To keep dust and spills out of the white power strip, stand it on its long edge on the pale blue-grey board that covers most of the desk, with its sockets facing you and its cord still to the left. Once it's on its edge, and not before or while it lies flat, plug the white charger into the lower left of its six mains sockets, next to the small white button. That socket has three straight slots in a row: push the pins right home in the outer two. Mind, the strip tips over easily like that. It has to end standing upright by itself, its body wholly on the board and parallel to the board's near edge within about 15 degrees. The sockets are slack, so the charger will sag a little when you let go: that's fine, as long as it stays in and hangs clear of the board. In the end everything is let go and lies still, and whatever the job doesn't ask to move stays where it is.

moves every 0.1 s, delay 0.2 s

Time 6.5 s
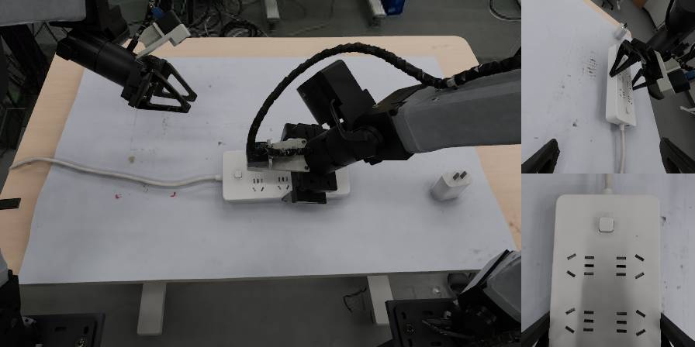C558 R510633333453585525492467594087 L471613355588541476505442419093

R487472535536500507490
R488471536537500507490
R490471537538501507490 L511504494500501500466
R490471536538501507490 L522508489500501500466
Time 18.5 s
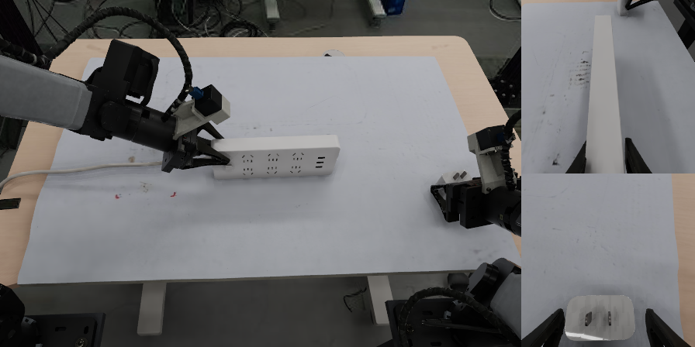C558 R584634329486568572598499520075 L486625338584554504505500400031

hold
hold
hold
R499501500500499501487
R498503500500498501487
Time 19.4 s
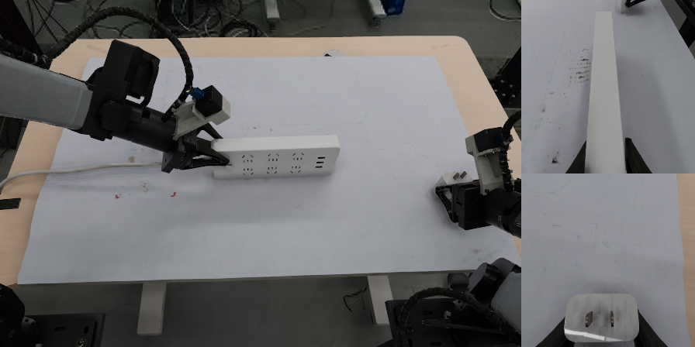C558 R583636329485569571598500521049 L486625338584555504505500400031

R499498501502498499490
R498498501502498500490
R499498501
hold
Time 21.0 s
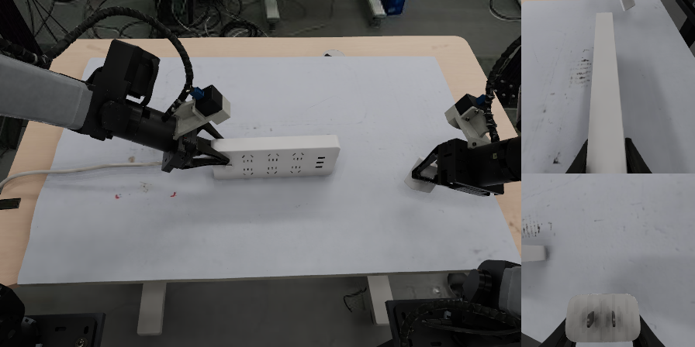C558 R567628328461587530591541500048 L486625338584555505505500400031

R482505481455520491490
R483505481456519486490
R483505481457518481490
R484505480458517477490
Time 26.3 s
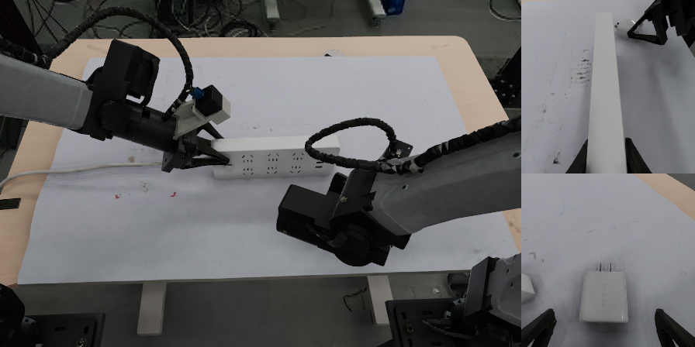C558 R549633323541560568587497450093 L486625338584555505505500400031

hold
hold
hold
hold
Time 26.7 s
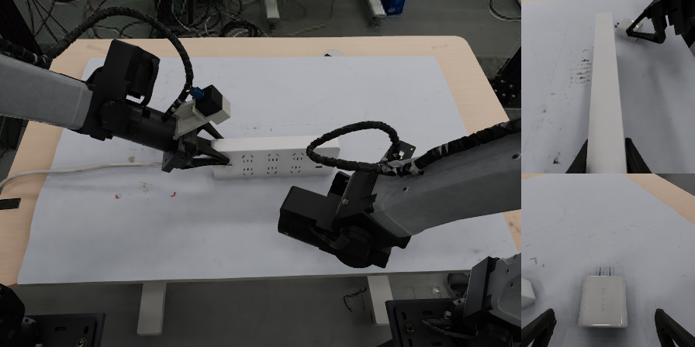C558 R549632324542558570587499450093 L486625338584555505505500400031

R502505502499500500482
R503508504500500500482
R502510505499500500491
R499508504
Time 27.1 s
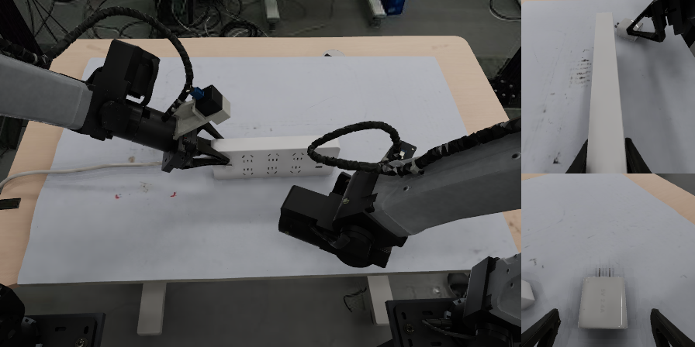C558 R550633324542558570586499449080 L486625338584555505505500400031

R498508504
R500510503
R502512503498498498500
R502512503499498498500
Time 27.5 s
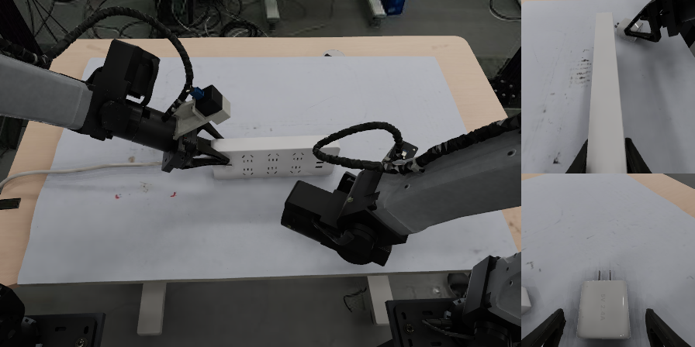C558 R550634325541558570586501448075 L486625338584555505505500400031

R500510503
R498507503
R498504502
R499503501
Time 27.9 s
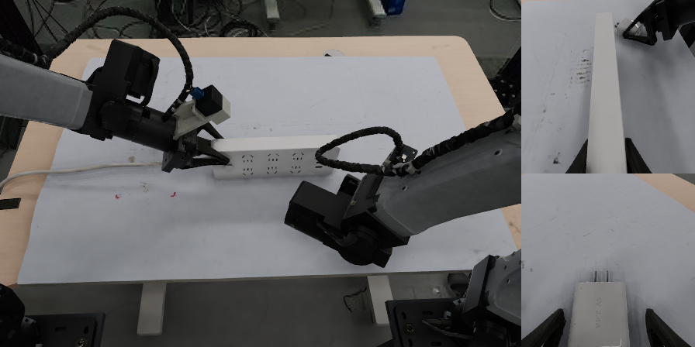C558 R551637326541558570586501449075 L486625338584554505505500400031

R500503500498499497500
R501503500498499497500
R500502500498499498500
hold
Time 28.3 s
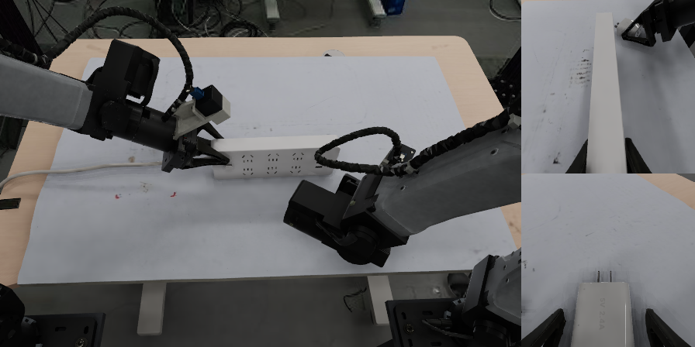C558 R551637326541558570586501449075 L486625338584554505505500400031

hold
hold
R499501500500500500462
R499501500500500500462
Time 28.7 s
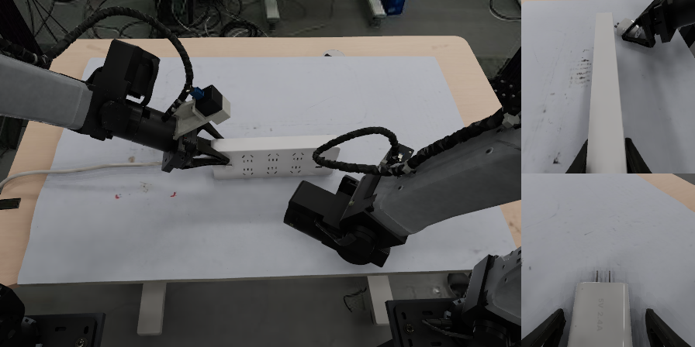C558 R551638326541558570587499450075 L486625338584554505505500400031

R499500500500501501480
R499500500500501501490
R499500500500500501490
R499500500500500501490
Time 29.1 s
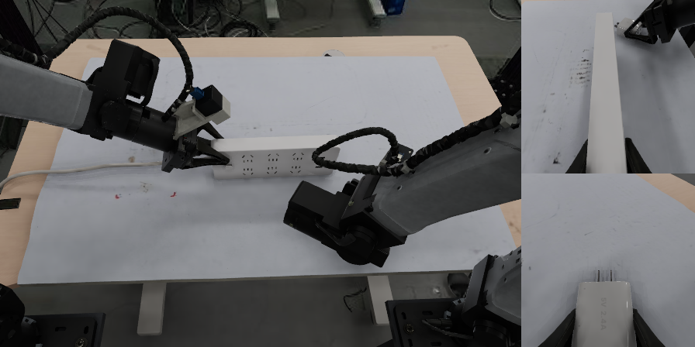C558 R551638326542558570587499450048 L486625338584554505505500400031

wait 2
R499494500
R499488500
R487479497500496501490
R475473494500492501490
R471473491499490500490
R471480484499489499490
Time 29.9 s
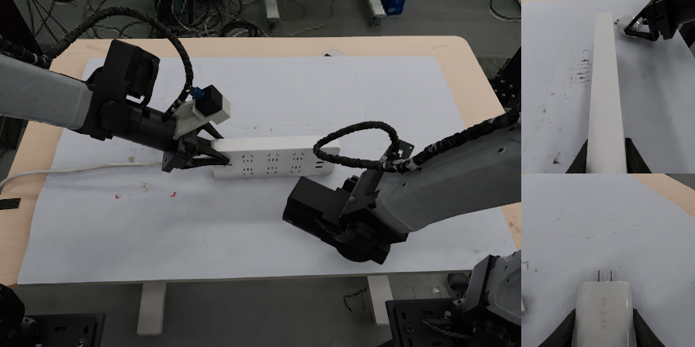C558 R549634327540558571587499451048 L486625338584554505505500400031

R473487477498490498490
R475491475498490499490
R472495475499491499490
R472500476499491498490
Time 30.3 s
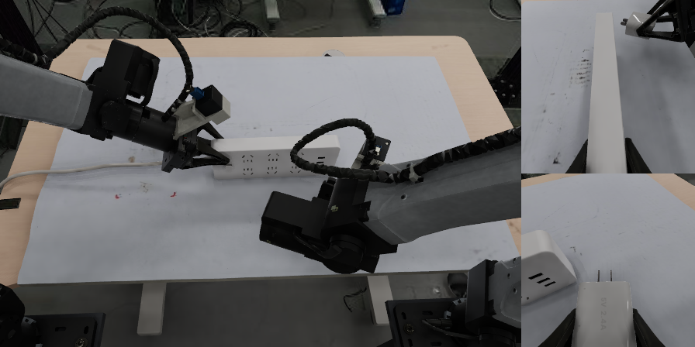C558 R537628322529558576593500464048 L486625338584554505505500400031

R473502478499491498490
R470503484499491499490
R466504489499490499490
R465505493500490499490
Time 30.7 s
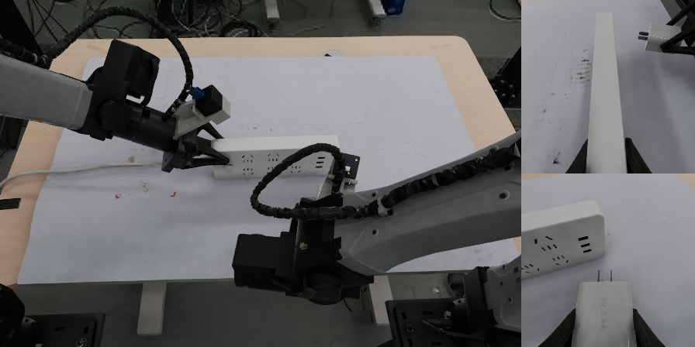C558 R526628315520559579597500476048 L486625338584554505505500400031

R461508498500488499490 L500500500500500500483
R458509503500487499490 L500500500500500500483
R457508506500487500490 L500500500500500500488
R457507508501487500490 L500500500500500500488
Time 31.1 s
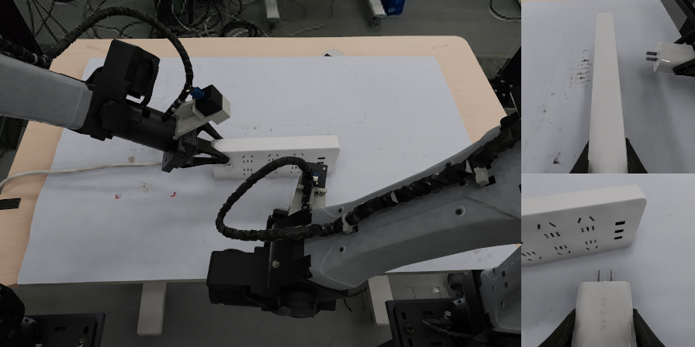C558 R516630313513559580599499485048 L486625338584554505505500400026

R460506508501488501490 L500500500500499500488
R464505508501489500490
R469504507501491501490
R473503506501492501490
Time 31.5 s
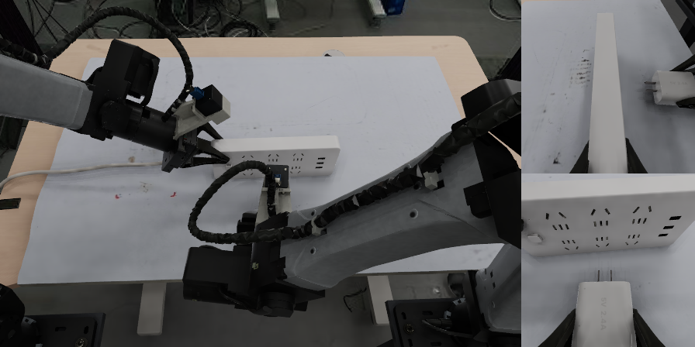C558 R504633314504559581600498497048 L486625338584554505505500400026

R481502504501494501490
R487500507500496501490
R491499509
R493499510
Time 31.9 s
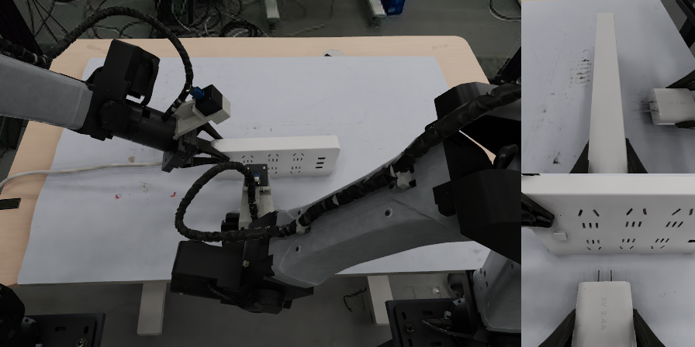C558 R499635316499559581600497503048 L486625338584554505505500400026

R493499509 L499501500
R493500508 L499503500
R493500509 L499504499
R494500507 L499504499
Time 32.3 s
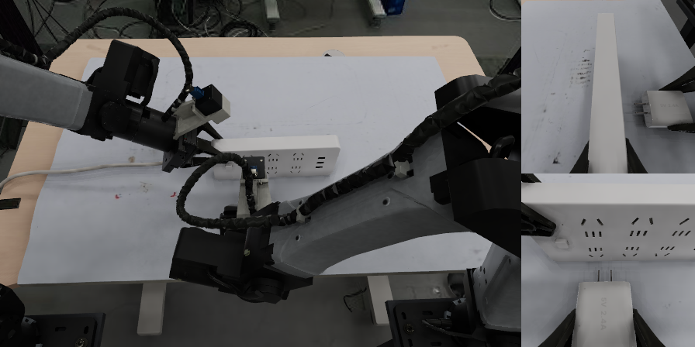C558 R498634319499559581600497504048 L486625338584554505506500400026

R495500504 L499504499
R495500501 L499504499
R496501500 L499504499
R496500500 L499504499
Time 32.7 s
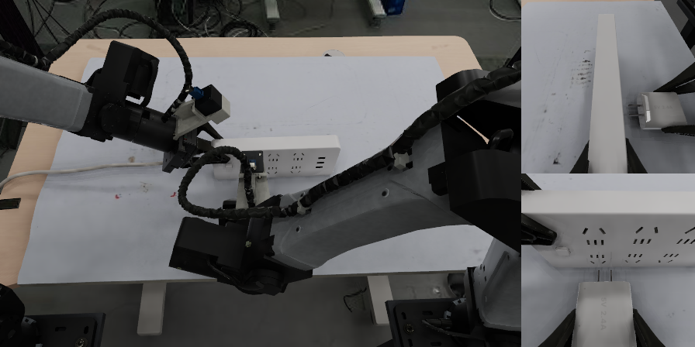C558 R498634321498559581600497504048 L487625338584554505506500400026

R496500500 L499504499
R497501500 L499504499
L499504499
L499504499
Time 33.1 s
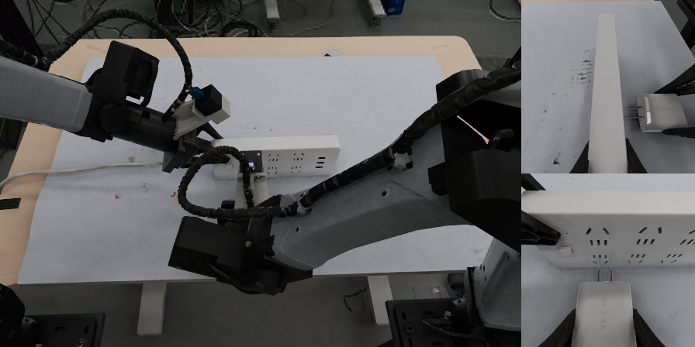C558 R497634321497559581600498505048 L487625338584554505506500400026

L499504499
L499504499
R502501500 L499504499
R502501500 L499504499
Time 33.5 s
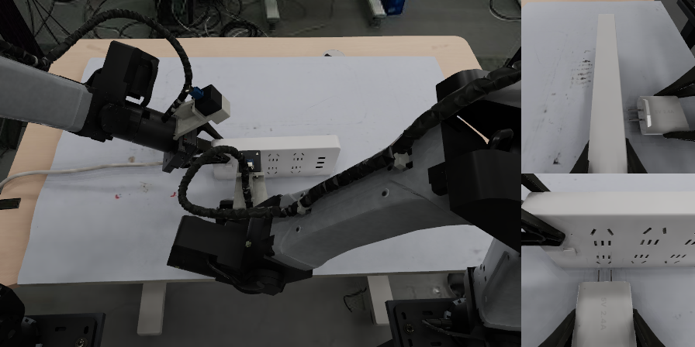C558 R496634321496559581600499505048 L487625338584554505506500400026

L499504499
L499504499
L499504499
L499504499
L499504499
L499504499
L499504499
R500499502 L499504499
R499498504 L499504499
R499498505 L499504499
R497497506500499500490 L499504499
R496497506 L499504499
R496497506 L499504499
R496497504 L499504499
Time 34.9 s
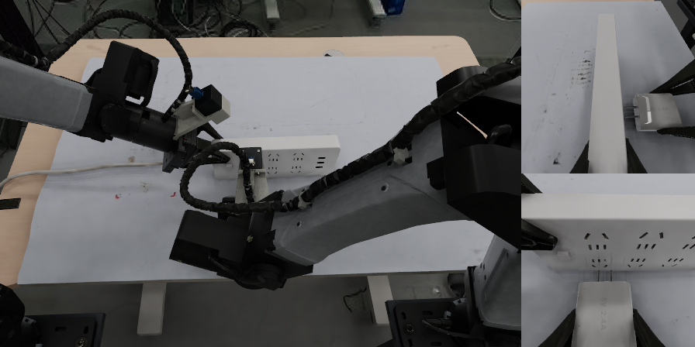C558 R497634322498559581600497505048 L487625338584554505506500400026

R496497502 L499504499
R496498500 L499504499
R496497500 L499504499
R497498500 L499504499
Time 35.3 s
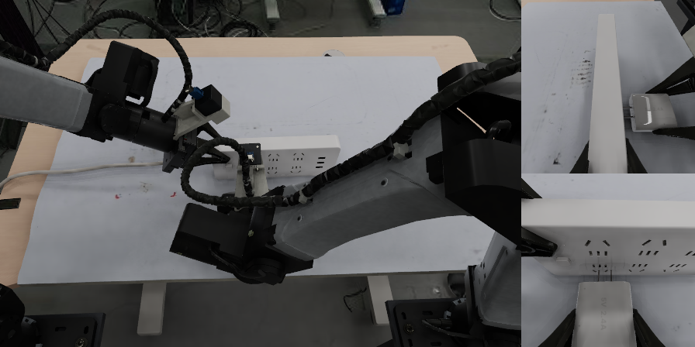C558 R497634324498559581600497506048 L487625338584554505506500400026

R498498500 L499504499
R498498500 L499504499
R499498500 L499504499
R499498500 L499504499
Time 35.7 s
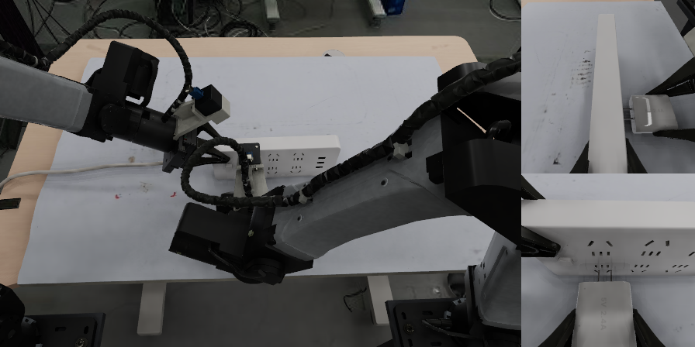C558 R496634324497559581600497506048 L487625338584554506506500400026

R499498500 L499504499
R499498500 L499504499
R499498500 L499504499
L499504499
L499503499
L499503499
L499504499
L499504499
L499503499
L499503499
L499503499
L499503499
L499503499
R498498500 L499503499
R497498500 L499503499
R497498501 L499503499
R498498502 L499503499
R499499502 L499503499
R499500502 L499503499
R499500503 L499503499
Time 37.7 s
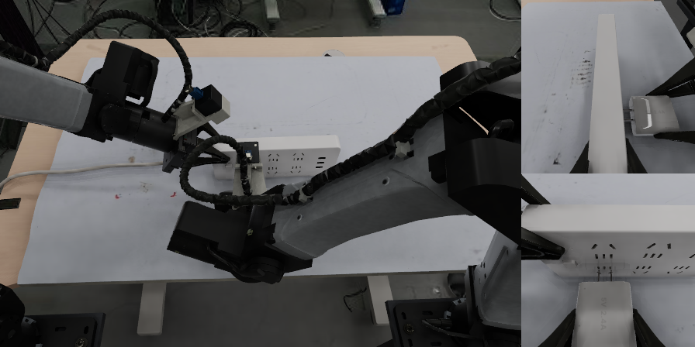C558 R496634324496559581600498506048 L487625338584553506506500400026

R499500504 L499503499
R499500504 L499503499
R498500503 L499503499
R498500502 L499503499
R498500502 L499503499
R498499502 L499503499
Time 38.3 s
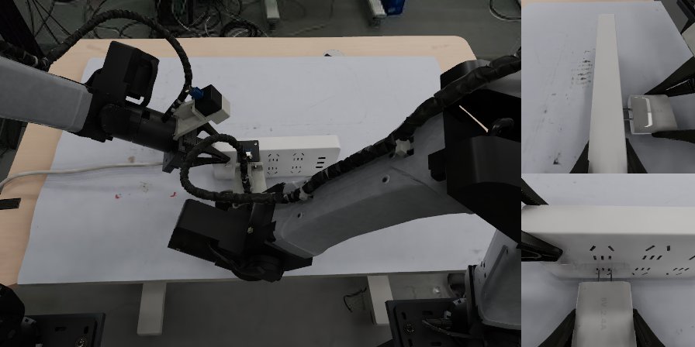C558 R496634324497559581600497506048 L487625338584553506506500400026

R498499502 L499503499
R498499502 L499503499
R498499502 L499503499
R498499502 L499503499
R498499502 L499503499
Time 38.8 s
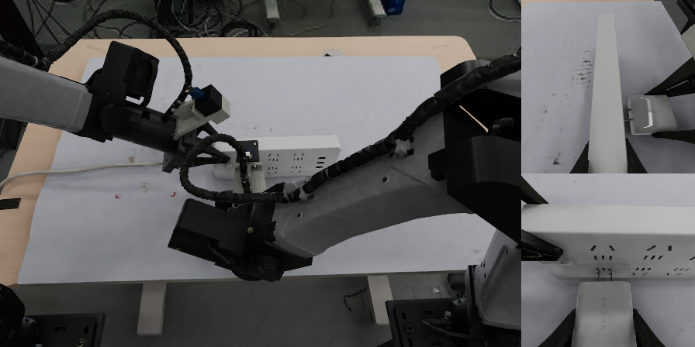C558 R496634324497559580600497506048 L487625338584553506506501400026

R498499502 L499503499
R498499502 L499503499
R498499502 L499503499
R499499501 L499503499
L499503499
R501501498 L499503499
R501501498 L499503499
R502501498 L499503499
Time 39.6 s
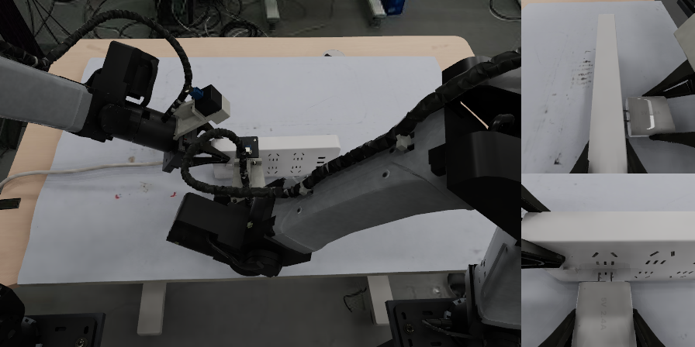C558 R495633326496559580600499505048 L487625338584553506506501400026

R502500498 L499503499
R503499499 L499503499
R503499499 L499503499
R503499499 L499503499
R503499499 L499503499
R503499499 L499503499
R503499499 L499503499
R503499499 L499503499
R503499499 L499503499
R503499499 L499503499
R503499499 L499503499
R502499500 L499503499
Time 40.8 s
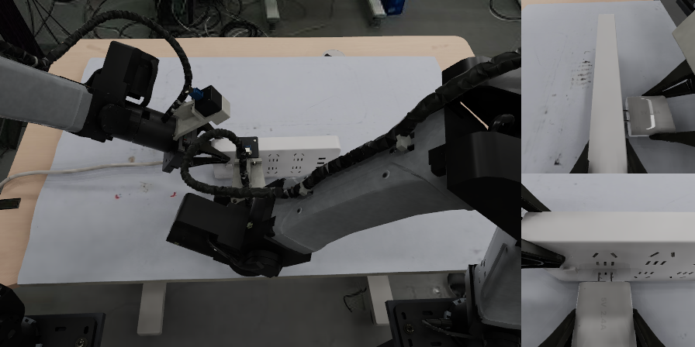C558 R495633325496559580600499506048 L487625338584553506505502400026

R502499500 L499503500
R502499500 L499503500
L499503500
L499503500
L499503500
L499503500
R501500503 L499503500
R500500505 L499503500
R500500506501500500490 L499503500
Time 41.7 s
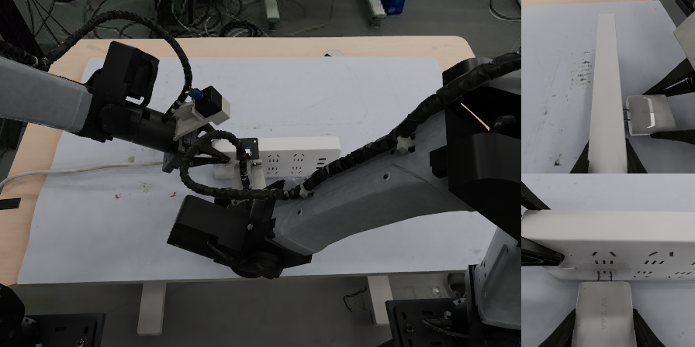C558 R496633325497559580600498506048 L487625338584553505505502400026

R499501507 L499503500
R498501508502500501490 L499503500
R498501510 L499503500
R498501511 L499503500
R498501512502501501490 L499503500
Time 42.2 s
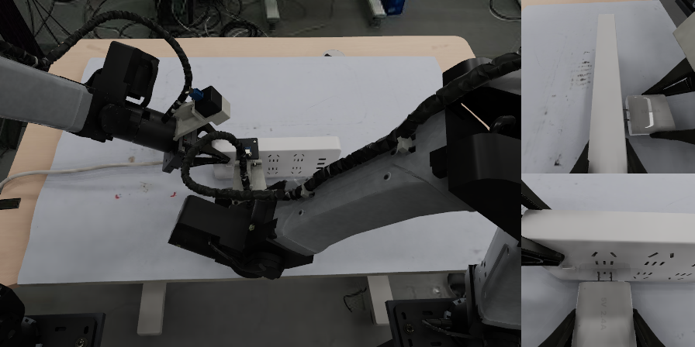C558 R496633325496559581600497507048 L487625338584553505505502400026

R498501511 L499503500
R498501509 L499503500
R498501509 L499503500
R498501509 L499503500
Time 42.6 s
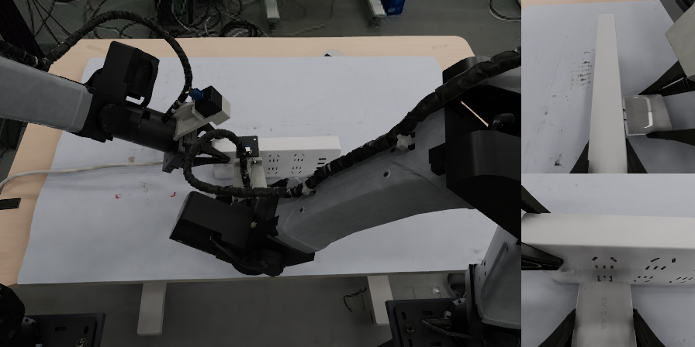C558 R496633326496559581600497507048 L487625338584553505505502400026

R497501508 L499503500
R498501508 L499503499
R498501507 L499503499
R498501506 L499503499
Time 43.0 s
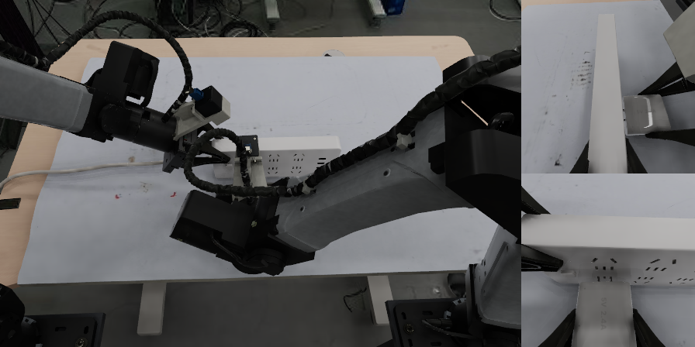C558 R496633327496559581600497507048 L487625338584553506505502400026

R498501503 L499503499
R498501501 L499503499
L499503498
L498503499
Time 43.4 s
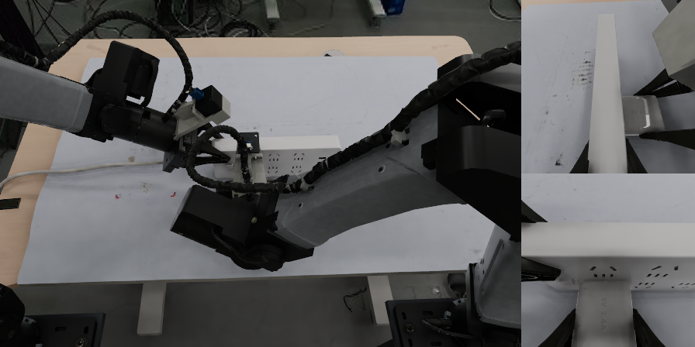C558 R495634329496557582600499506048 L487625338584553506506502400026

L499503499
L499503499
L499503499
L499503498
L499503498
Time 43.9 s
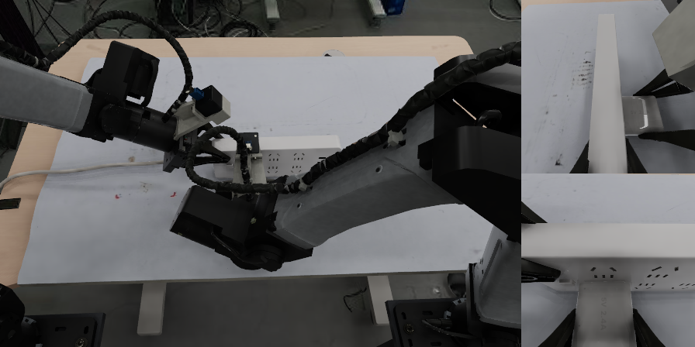C558 R495634329496557582600498506048 L487625338584553506506502400026

L499503498
L499503498
R499500499499500500525 L499503498
R499500499499500500525 L499502498
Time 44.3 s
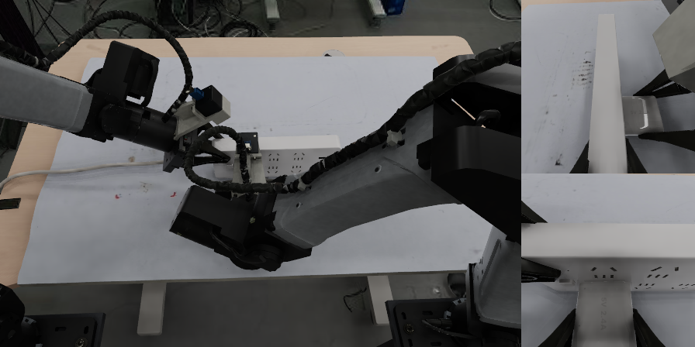C558 R495634329497557582600498506048 L487625338584553506506502400026

R500502499499500500517 L499502498
R503507496497499499500 L499503498
R504508496497499499500 L499503498
R504508496497499499500 L499502498
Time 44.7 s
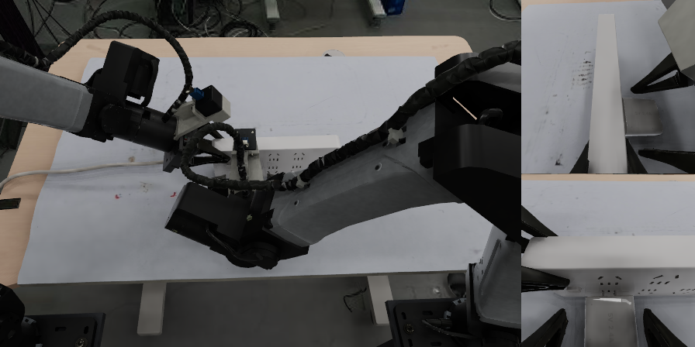C558 R494632330497555584600499505071 L487625338584553506506502400026

R504505492497499499500 L499502498
R503501488497499499500 L499502498
R502496485 L499503498
R501491482 L499502498
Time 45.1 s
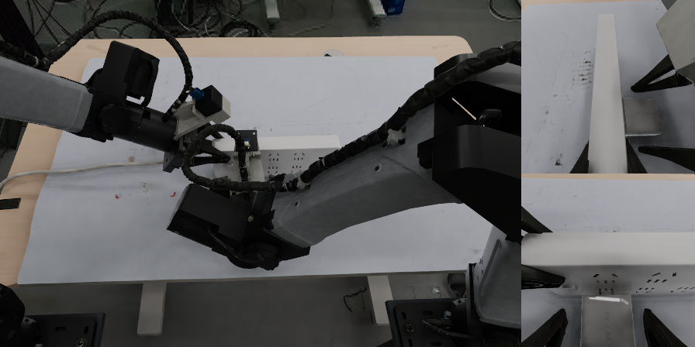C558 R495632329498555583600498504072 L487625338584553506506502400026

R500484480 L499503498498500501509
R499476480 L499502498
R498471479500501503500 L499502498498500501514
R498469480500501504500 L499502498498500501505
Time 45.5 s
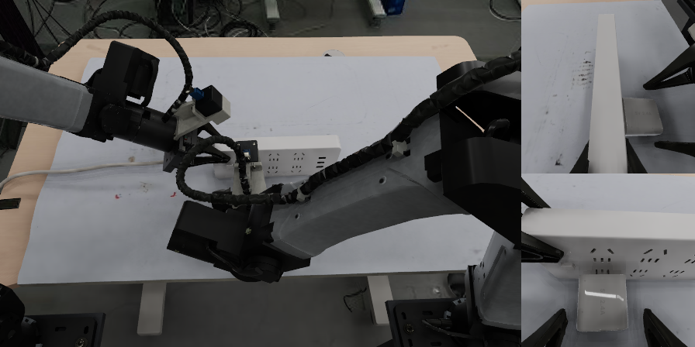C558 R496633324498557582600495506072 L487625338584553506506502400026

R501469480501502503500 L500498499499501499513
R503470481 L503490502502502497509
R503469481502502501500 L504488502503502496532
R504469481 L504488503503501496526
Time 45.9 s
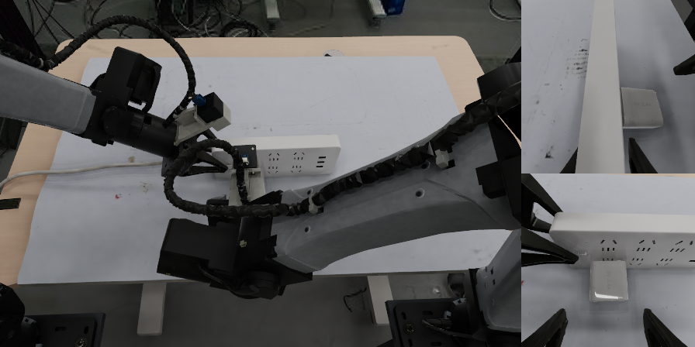C558 R495626317496558581600497507072 L485629337582558505507498400040

R505475488 L498484504503501496514
R505480495 L492481503503501496500
R505486500 L481474502503501497500
R502487501 L474471502503501497500
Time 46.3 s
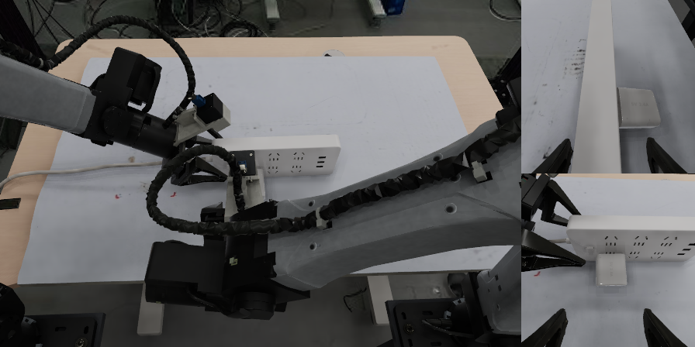C558 R495621311497558581600497506072 L485628337582557503506498400069

R500486501502501503500 L473472501502501498500
R499486501502501503500 L477476498501502498500
R498488501502500503500 L482480496
R498491500 L485483495
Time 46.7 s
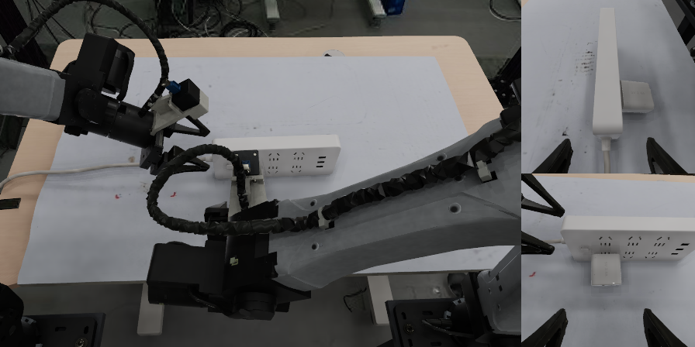C558 R496620311498558581600496505072 L477622338583556506507500400069

R500497500 L488484496
L490485497
L491485499
L492485500
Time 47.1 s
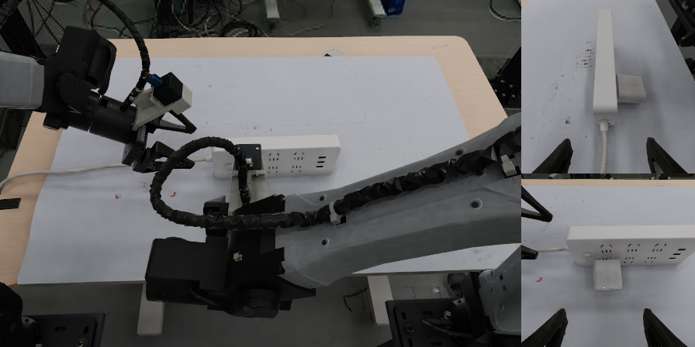C558 R496618312497557582600499505072 L473619337583556504506499400069

L492485500
L492485500
L495486501
L497488501
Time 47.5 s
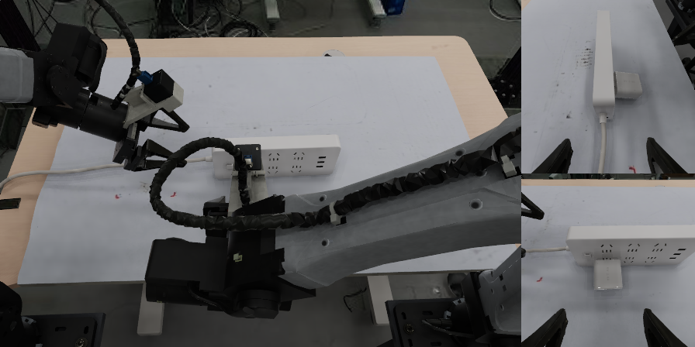C558 R496618312497557582600499505072 L470617336583556504505498400069

L499489501
L499490501
L499489502
L500489502
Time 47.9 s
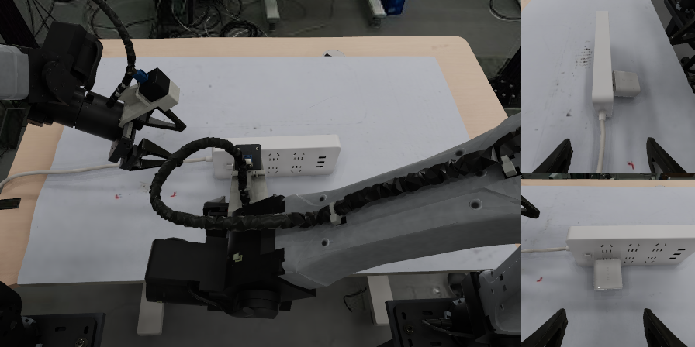C558 R496618312497557582600499505072 L469617336583556503505498400069

L500491503
L500494502
hold
hold
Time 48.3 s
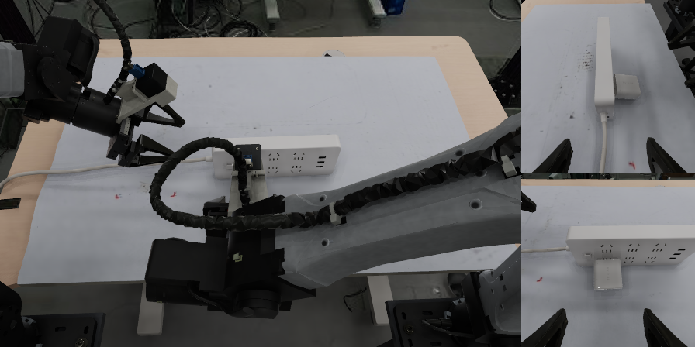C558 R496618312497557582600499505072 L469614337584554504505500400069

hold
hold
hold
hold
